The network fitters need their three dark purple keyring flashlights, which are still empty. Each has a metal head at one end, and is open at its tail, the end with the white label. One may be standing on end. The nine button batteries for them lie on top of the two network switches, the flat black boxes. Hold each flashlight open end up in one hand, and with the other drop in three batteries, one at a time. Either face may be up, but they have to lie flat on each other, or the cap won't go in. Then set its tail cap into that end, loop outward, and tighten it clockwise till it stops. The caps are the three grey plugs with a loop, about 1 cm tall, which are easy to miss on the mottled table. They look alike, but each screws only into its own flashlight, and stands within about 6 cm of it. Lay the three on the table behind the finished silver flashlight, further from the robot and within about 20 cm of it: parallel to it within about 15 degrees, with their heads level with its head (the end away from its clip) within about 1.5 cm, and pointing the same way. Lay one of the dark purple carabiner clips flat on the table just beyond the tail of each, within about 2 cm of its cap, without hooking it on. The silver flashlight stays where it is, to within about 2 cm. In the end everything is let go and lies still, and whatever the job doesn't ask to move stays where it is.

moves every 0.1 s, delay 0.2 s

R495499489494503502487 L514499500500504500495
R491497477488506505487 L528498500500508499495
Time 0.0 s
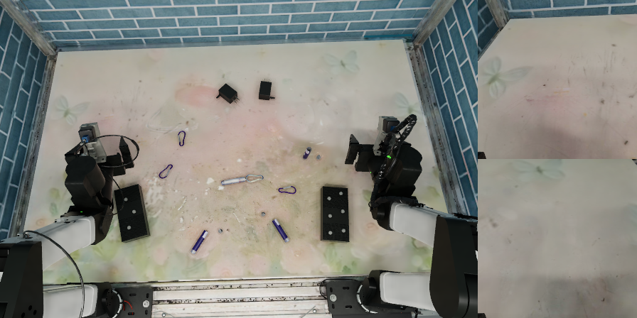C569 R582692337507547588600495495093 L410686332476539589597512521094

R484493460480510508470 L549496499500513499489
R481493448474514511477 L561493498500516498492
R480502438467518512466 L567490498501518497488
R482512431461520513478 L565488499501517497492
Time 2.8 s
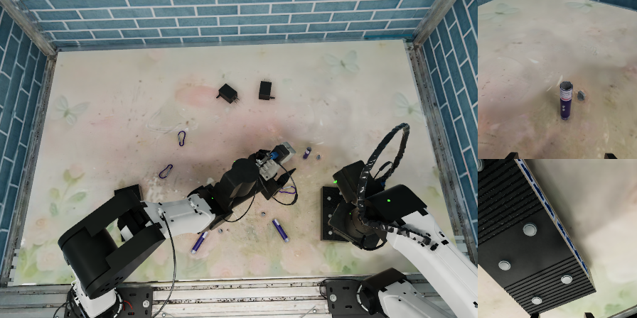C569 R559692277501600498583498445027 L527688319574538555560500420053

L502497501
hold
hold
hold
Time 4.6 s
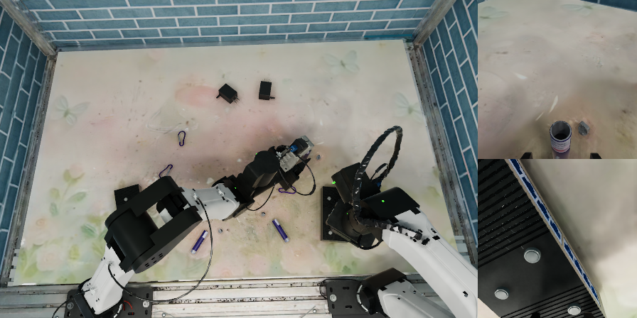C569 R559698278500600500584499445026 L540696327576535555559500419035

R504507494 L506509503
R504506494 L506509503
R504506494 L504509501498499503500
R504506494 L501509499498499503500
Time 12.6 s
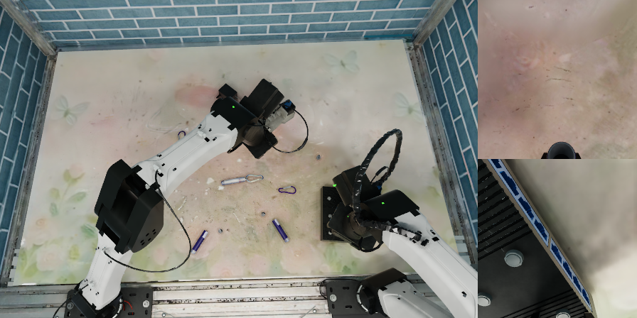C569 R560699277501600498584498445026 L512693335527594521559501420013

L495541492494501508500
L496538494494501507500
L496535494495501506504
L496533494495501506500
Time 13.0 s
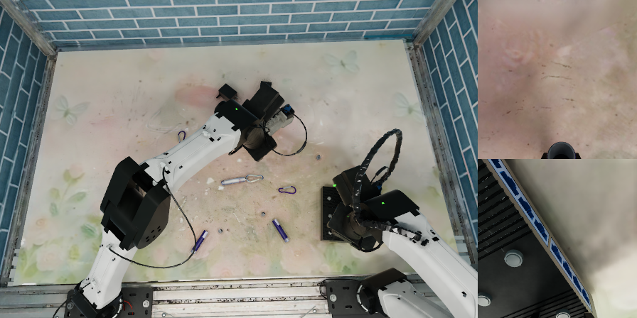C569 R560699277501600498584498445026 L511698334525595518559500419013

L496529493496501505500
L496528492496501506500
L495528492495501506500
L493529491494501507500
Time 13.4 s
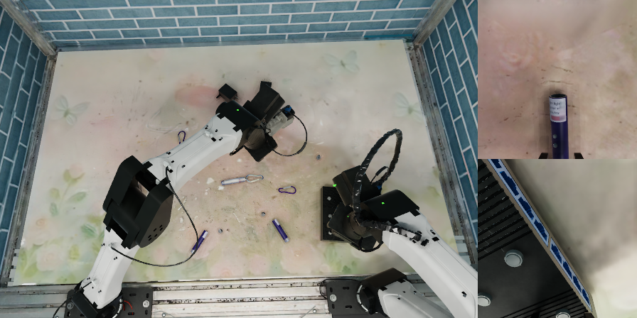C569 R560699277501600498584498445026 L512700335525595519559500419015

L493529491494501507500
L493525491495501506500
L494514493497501504500
L496504496
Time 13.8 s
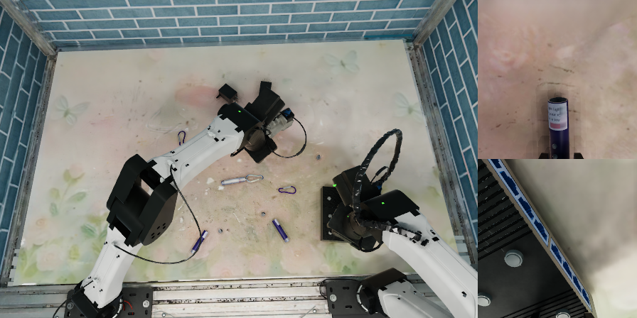C569 R560699277501600498584498445026 L511705334523596516559500419015

L496504496
L496502496
L496499496
L496499496498500502508
L496500496498500502508
L496500497
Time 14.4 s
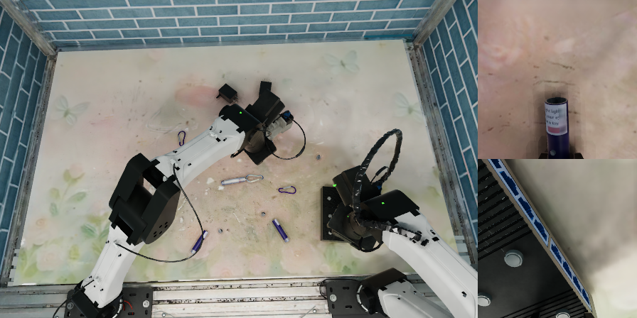C569 R560699277501600498584498445026 L511706334522596516559500419017

L497499497
L497500497
L497500497
L500498500499499502500
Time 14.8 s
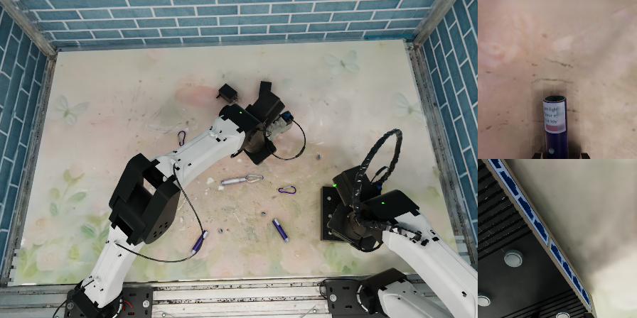C569 R560699277501600498584498445026 L511706333521597515558500419023

L503497503500498501500
L508496507500497500500
L510497508500497499500
L511498508500497499500
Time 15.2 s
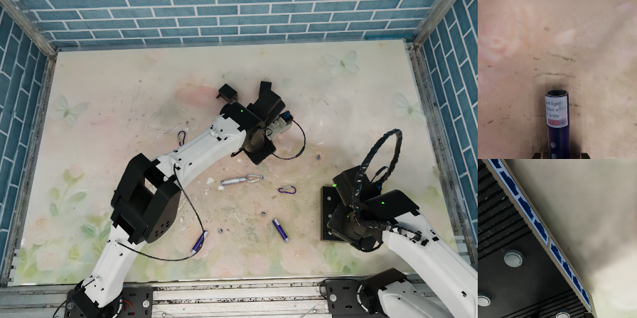C569 R560699277501600498584498445026 L510705334519597514559500419023

L507499504
L507500503
L508501503
L510501506
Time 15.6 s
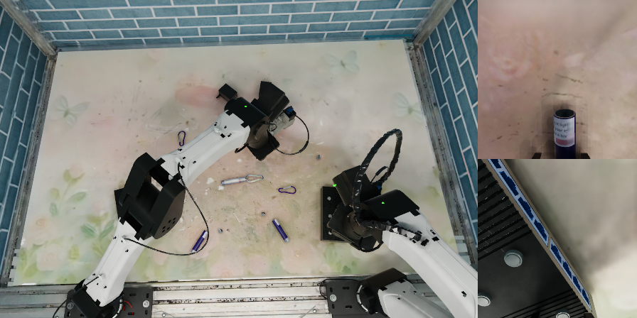C569 R560699277501600498584498445026 L512705336518597514560500420023

L509501504
L507500502
L505499501
L505499500
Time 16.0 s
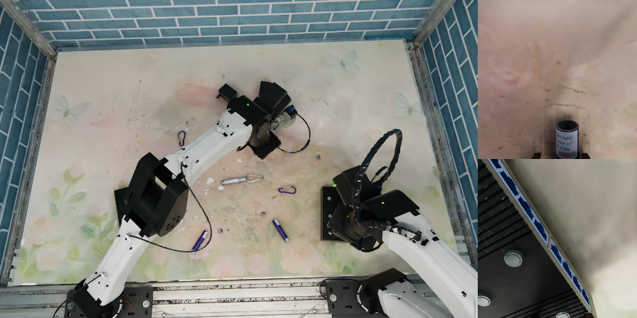C569 R560699277501600498584498445026 L513706337518597514560500420023

L506499501
L506499500
L505499501
L505499501
L503499502
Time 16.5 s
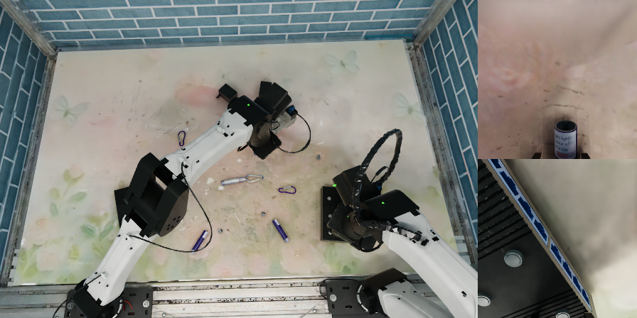C569 R560699277501600498584498445026 L514706337518597514561500421023

L503499503
L502499503
L502499502
hold
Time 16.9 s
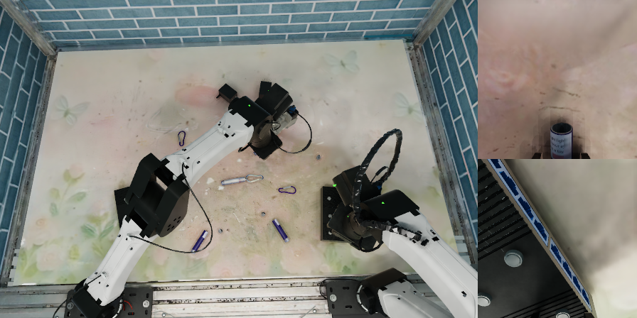C569 R560699277501600498584498445026 L514706337519597514561500421023

hold
hold
R500500500500500501473 L500500500500500500477
R500500500500500501473 L500500500500500500477
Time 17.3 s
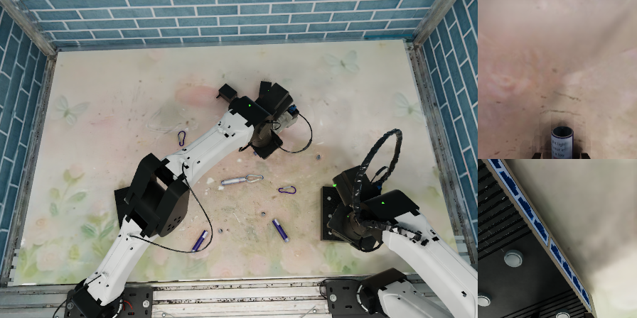C569 R560699277501600498584498445026 L515706337519597515561500421023

R499500500500500501490 L500500500500500500489
R498500500501500501494 L500500500500500500489
R498500500501500501494 L500500500500500500489
R498500500501500501494
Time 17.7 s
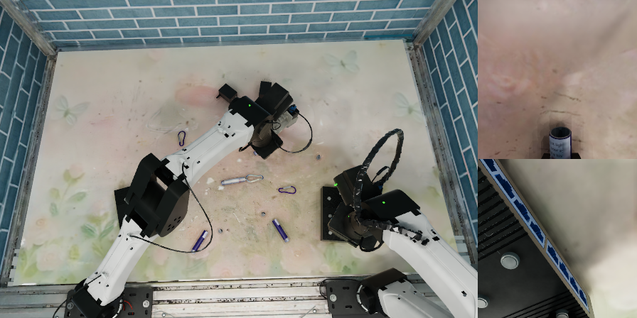C569 R560699277501600498583498445007 L515706337519597515561500421012

L499490499
L498479497
R498491501 L496470491506499495490
R497482502 L492463484512498491490
R489462506499500503494 L490456477520498484490
R480445511499500505494 L500442485530497476490
R474435512498500506494 L506439492536497471490
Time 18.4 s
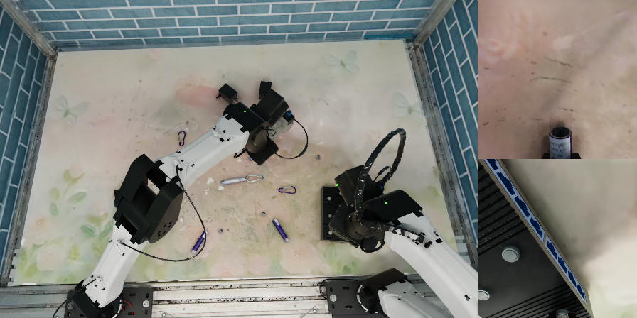C569 R560697277501600498583498445007 L510705331519597515562500421012

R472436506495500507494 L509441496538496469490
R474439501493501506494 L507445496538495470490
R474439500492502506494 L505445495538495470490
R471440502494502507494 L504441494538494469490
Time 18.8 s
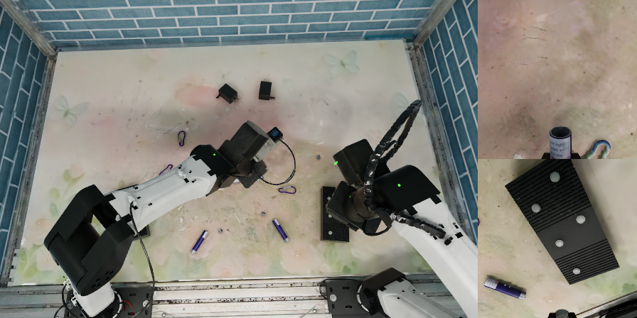C569 R552676284495600503584506446007 L507695321536585539563509423012

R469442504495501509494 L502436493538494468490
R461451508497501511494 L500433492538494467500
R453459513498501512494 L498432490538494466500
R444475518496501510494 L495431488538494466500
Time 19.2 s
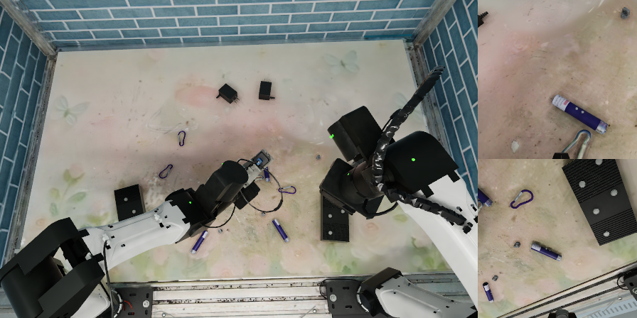C569 R543656289487599502583512446007 L505689313550561561567518428000

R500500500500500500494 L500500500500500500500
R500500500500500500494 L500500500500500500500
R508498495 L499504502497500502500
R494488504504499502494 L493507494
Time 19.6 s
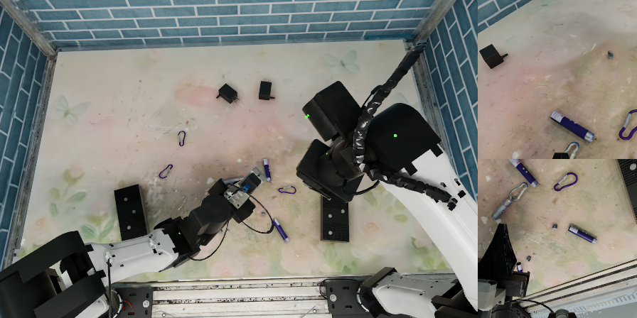C569 R533650292482598500583516446007 L506683309558540571570521432000

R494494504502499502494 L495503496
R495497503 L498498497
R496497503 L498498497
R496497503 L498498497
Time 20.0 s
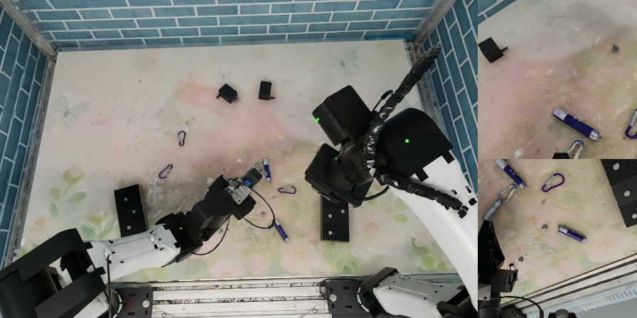C569 R535649291482598501583516446007 L505685309556543571570521432000

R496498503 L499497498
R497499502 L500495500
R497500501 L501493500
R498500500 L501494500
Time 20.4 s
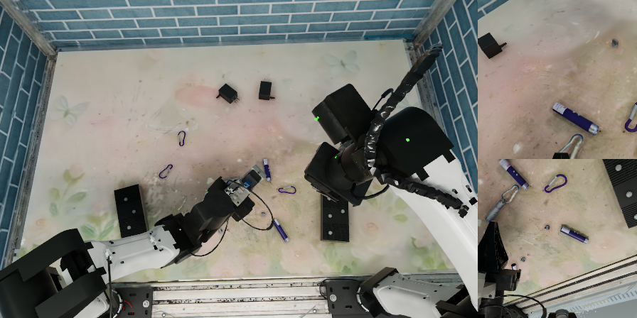C569 R534649292481598502583517446007 L504686308556543570570521431000

R498499500 L501495500
L501496500
L500497500
L500497500
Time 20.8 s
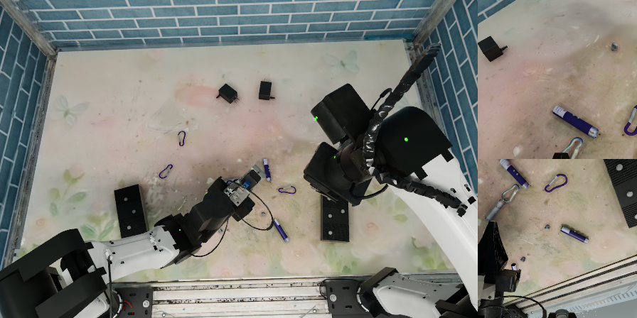C569 R534649292481598502583517446007 L505685309557542571570521432000

L500498500
hold
hold
hold
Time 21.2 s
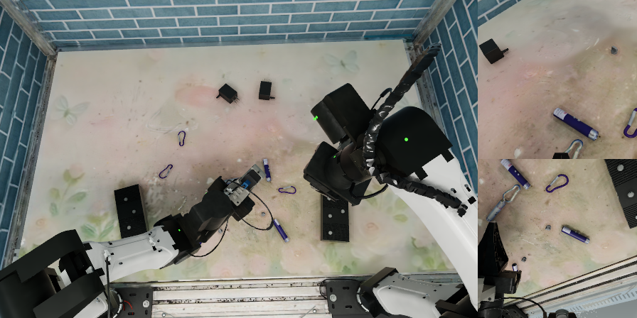C569 R534649292481598502583517446007 L505684309557541571570520432000

R510500504501500500494 L503500503495495501514
R521500507502500501494 L505499506490490502510
R520500506 L509498511482482504522
R515500503 L509499515476475505513
R506501497 L504509516471470508524
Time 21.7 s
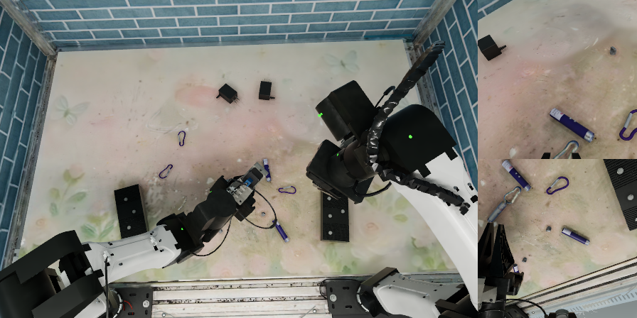C569 R537648294480598503582518445007 L508682310554545571574515434017

R504502496 L497526513467468512516
R504502496 L489542508463468516509
R504502496 L484545503463468517500
R503501497 L481542500463468516500
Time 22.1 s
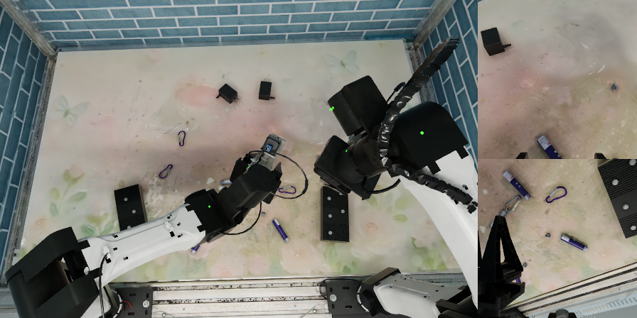C569 R538648295480598504582519446007 L516676316542558570587498450040

R502501498 L480540499464468516500
L479540498463468515500
L478541497462468515500
L476539493465472515500
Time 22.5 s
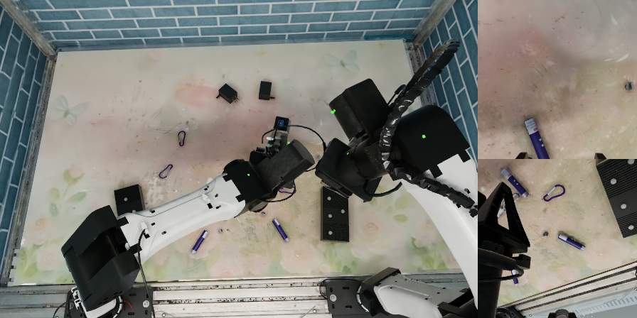C569 R539648294480598504583519448007 L521681320522579557597490477041

L475536488468476515500
L472530482475484515500
L472523481482490514500
L472518482487495513500
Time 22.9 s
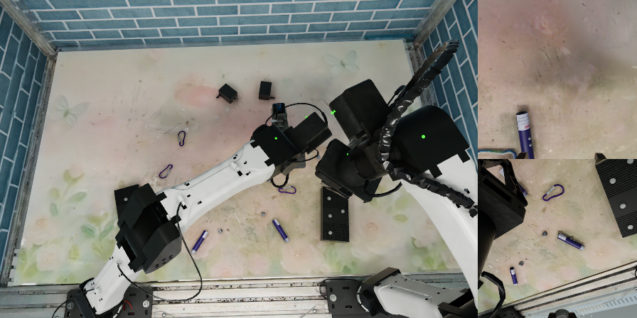C569 R539649294480598503583519448007 L523687324509592537599489505041

L477515487491497511500
L481513491493498509500
L483513493494498508500
L485512494495499508500
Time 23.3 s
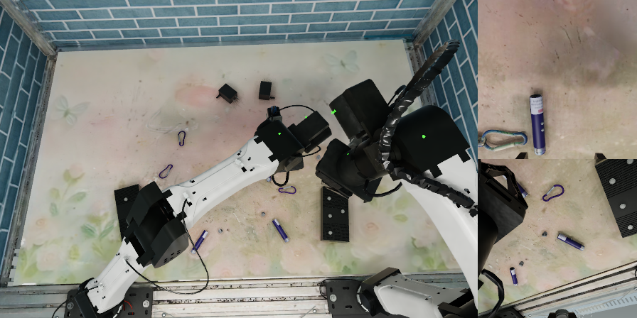C569 R539649294480598503583519447007 L520689321503596529599494510041

L487510496496499507500
L491506497497500505500
L494501498
L497498499
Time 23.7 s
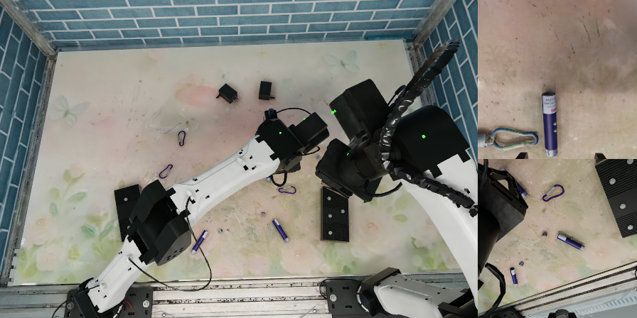C569 R539649294480598503583519447007 L517692320498597525599499512041

hold
L500498501
L501498501
L501498501
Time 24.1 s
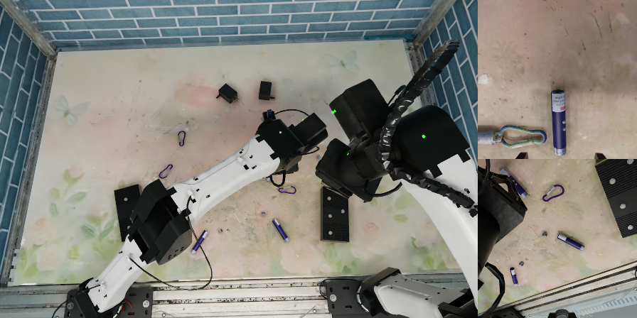C569 R539649294480598503583519447007 L516692319496597524599501512041

L501498501
L501498501
L501498501
L501498501
L501498501
L501498501
L501498501
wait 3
L499510502
L498518503501499500500
L497520502
L497520503
L499516505
L498517505501498499500
L497517504
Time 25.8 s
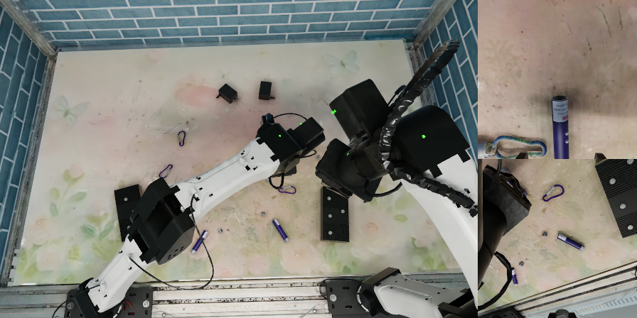C569 R539649294480598503583519447007 L516697319496597524599502512041

L497515503
L498514503
L497515502
L497516502
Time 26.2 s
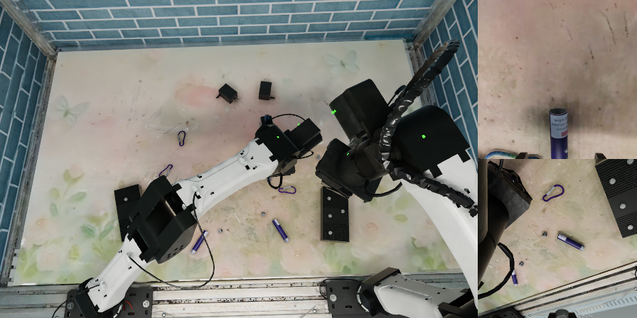C569 R539649294480598503583519447007 L516700320497597525599500513041

L496519502
L496517501
L495517499
L495516498498500503500
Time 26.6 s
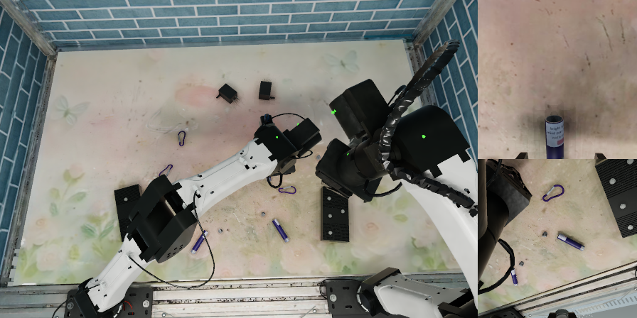C569 R539649294480598503583519447007 L516701322498597526599498513041

L495515498498500503500
L495514498
L495515498
L495513498
L496510498
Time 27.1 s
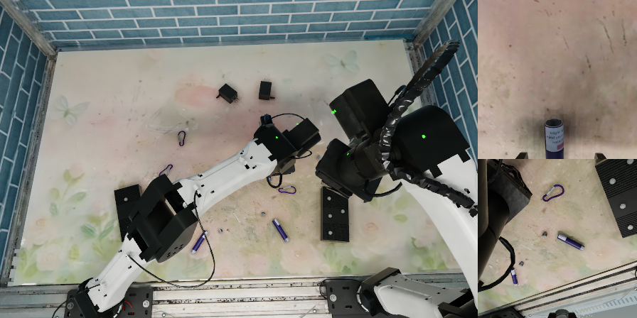C569 R539649294480598503583519447007 L516702322498597526599499513041

L498505499
hold
hold
hold
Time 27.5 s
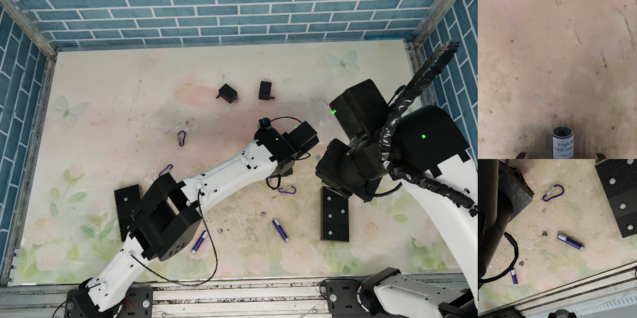C569 R539649294480598503583519447007 L515706321496597524599501514041

hold
L500499500500500500460
L500499500501500500460
L500499500501500500482
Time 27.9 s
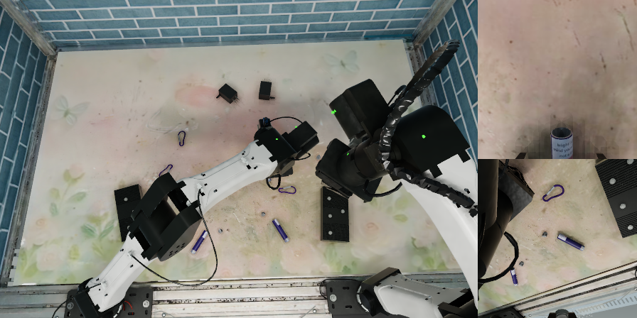C569 R539649294480598503583519447007 L515706321496597524599501514030

L500499500500500500489
L500499500500500500489
L500499500500500500489
L499489499
L499478498
L497469496507503499490
L497459495514507497490
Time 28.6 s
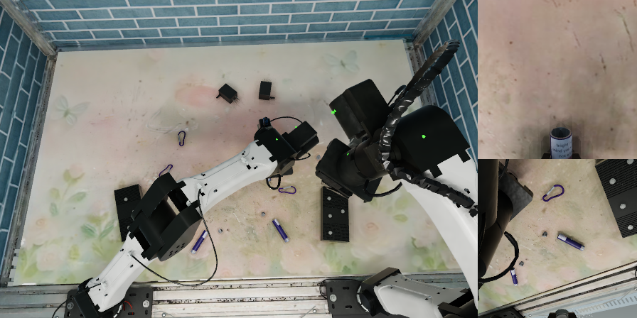C569 R539649294480598503583519447007 L515706321496597524599501514012

L496453494524512495490
L503447496531516491490
L509448499536519488490
L512450503538519487490
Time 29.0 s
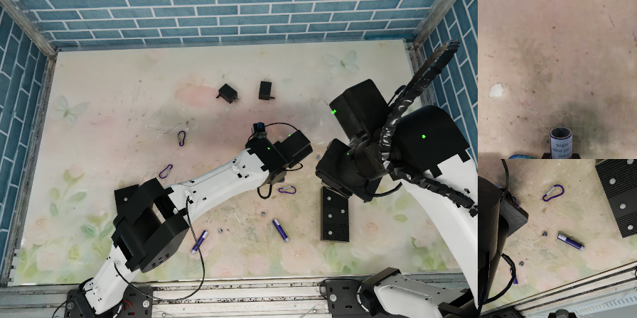C569 R539649294480598503583519447007 L508701317493594532600505507012

L512451506540519487490
L513448507540519487490
L514445506541519486490
L515440505541519485490
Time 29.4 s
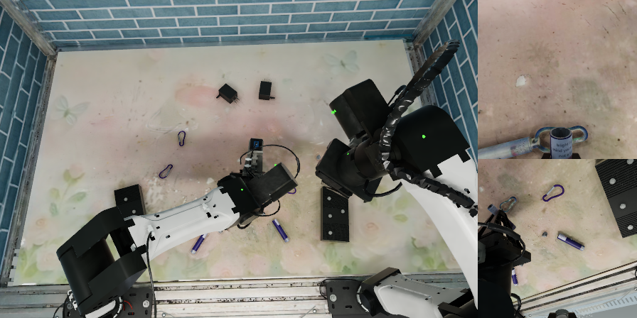C569 R539649294480598503583519447007 L504695311506581558599502487012

R487497504499500500494 L515438503541519484490
R475495508498500501494 L515436502541519483490
R456494516497500503494 L515433500542519483490
R443495520495500504494 L514430498542519482490
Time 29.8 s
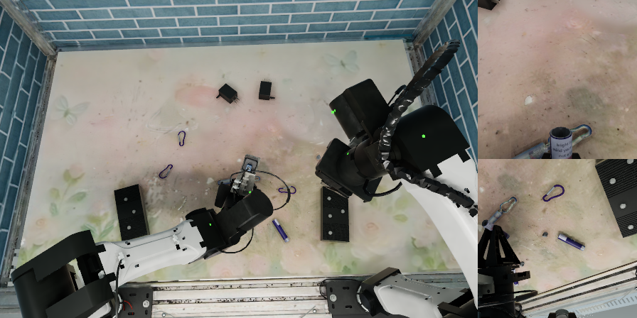C569 R538648294480598503583519447007 L501690309523559577594506467012

R436500521493501504494 L513427495542520482490
R434504521493502504494 L512423492542521481490
R442512513492503503494 L513425492538521481490
R450517507492503501494 L513431491534519482490
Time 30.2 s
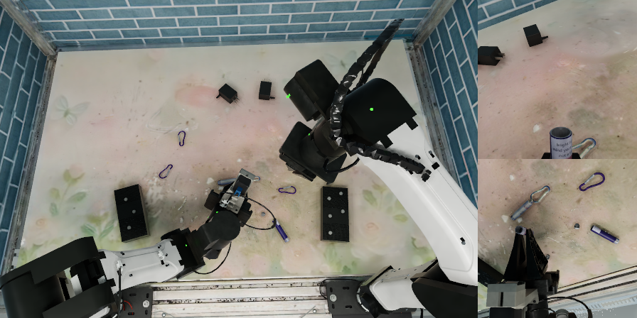C569 R520647301477597500583520448007 L499683306540532586587516453012

R466518501494503501494 L513444494525514484490
R476516499497502501494 L512454494518511487490
R487510498 L512462495512508488490
R492507498 L509469496509506490490
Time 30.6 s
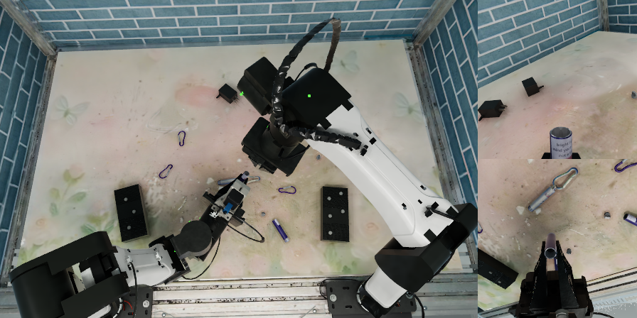C569 R507653304476597493582517445007 L500674305553508584581523447012

R494503498 L508475496507505491490
R495502497 L507478496506505492490
R495502497 L506482497505504493490
R496502497 L504486498503503495490
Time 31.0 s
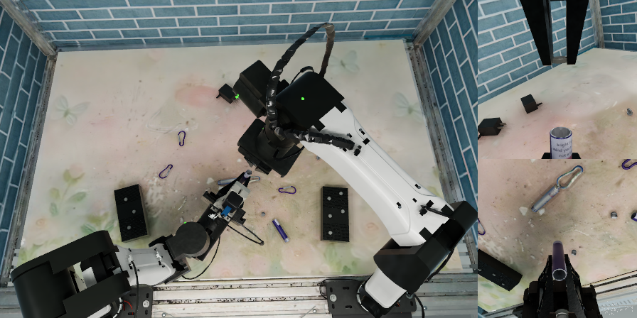C569 R505654304475597494581517443007 L501669305556501583581523445012

R497501498 L503491500502501497490
R499501499 L502494501
L501496501
L501497501
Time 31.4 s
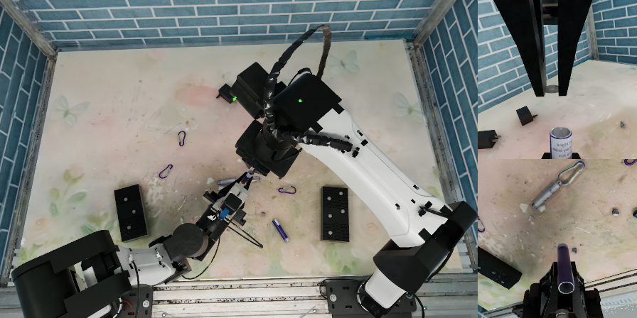C569 R504654303475597493581517444007 L502666304559496581580521443012

L501498501
hold
hold
hold
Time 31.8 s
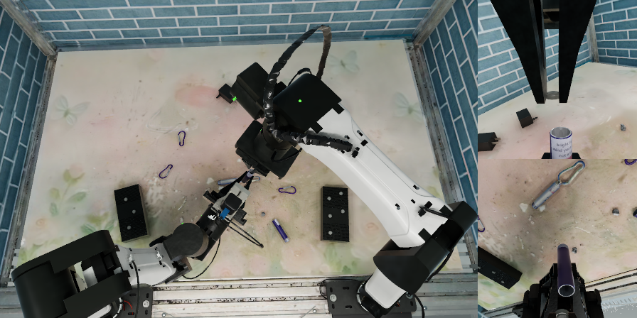C569 R504654303475597493581517444007 L503665304559495581580521444012

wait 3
R500502499
R500505499
R500508498
R501507498
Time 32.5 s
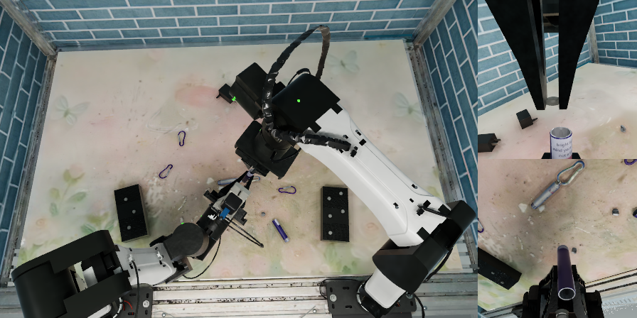C569 R504655303475597493581516444007 L503665304559495581580521444012

R499505499
R497503499
R498501499
R499498500
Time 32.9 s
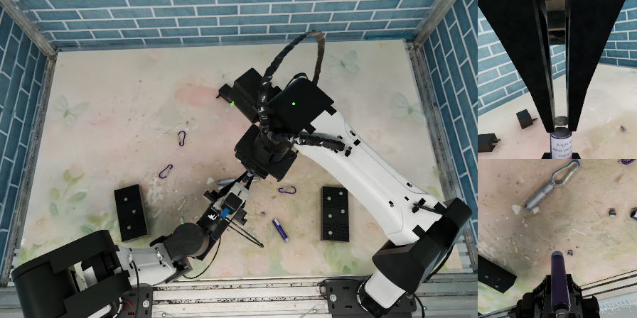C569 R504658302477597491582514444007 L503665304559495581580521444012

R500496500
R500495500
R500495500 L500498500
R501495500
R501495500
R501495499
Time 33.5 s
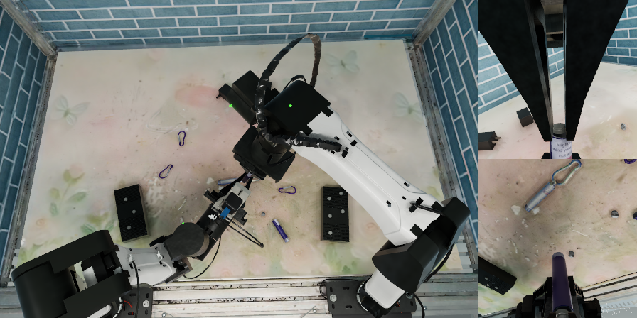C569 R503659302477597491581514444007 L503665304558496581580521444012

R501496500
R501497500
hold
hold
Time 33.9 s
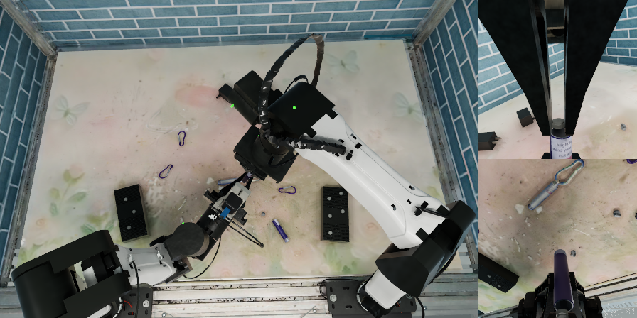C569 R503658302475597493581517444007 L503665304558496581580521444012

hold
R500501500500500500514
R500501500500500500508
R500501500500500500505
hold
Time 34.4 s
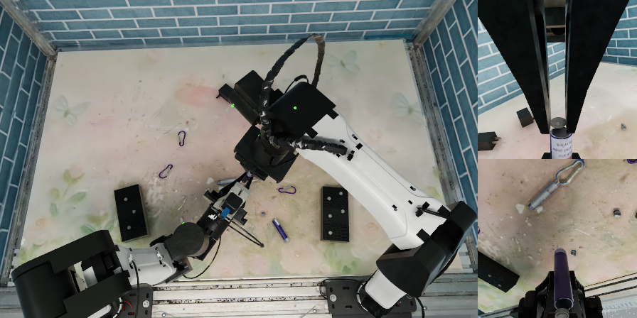C569 R503658302475597493581517444012 L503665304558496581580521444012

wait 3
R507494500500500499500
R515488500
R536489499500500497500
R554491498501499495500
